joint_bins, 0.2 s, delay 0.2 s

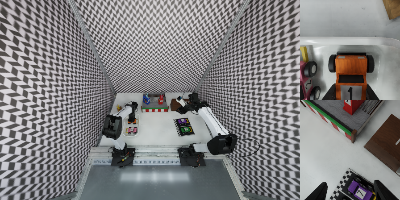R joints 5 80 75 -55 -19 -29, 333 -214 217, 43 37 -82, 65 -76 -1, 63. L joints -14 98 65 -58 -11 -104, 293 266 59, 2 17 -98, 100 -1 2, 38. Camera -112 59 896, 63 1 -77, 0 -100 -1

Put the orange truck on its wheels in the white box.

128 128 128 128 128 128 154 128 128 128 128 128 128 0
